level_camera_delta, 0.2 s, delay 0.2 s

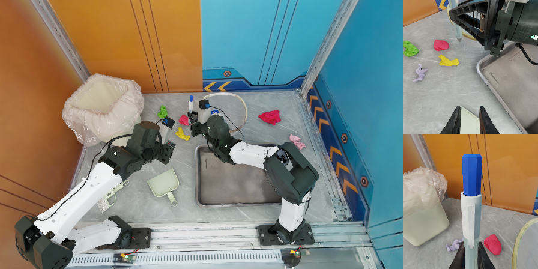R -60 691 549, -60 13 79, 80 21 57, 14. L -130 677 399, 38 69 61, 84 1 -54, 22. Camera 912, -2 84 55, 100 2 0

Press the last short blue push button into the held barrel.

R518510549479506474486 L458528481479489511501
